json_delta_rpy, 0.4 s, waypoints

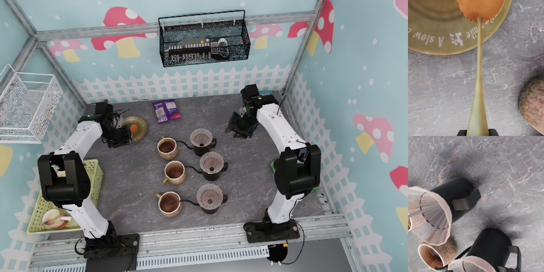R 361 -189 180, 18 41 -89, -36 -82 -45, 39. L 407 256 107, 26 -26 -93, 18 -94 31, 16. Camera -137 -48 933, 55 -3 -84, -8 -100 -2

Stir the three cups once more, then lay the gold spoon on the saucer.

{"right": {"position": {"x": 0.0, "y": 0.1, "z": 0.2}}, "left": {"position": {"x": 27.8, "y": 47.3, "z": -22.7}, "rotation": {"roll": 14.2, "pitch": -15.7, "yaw": -18.0}, "grip": 0.00}}
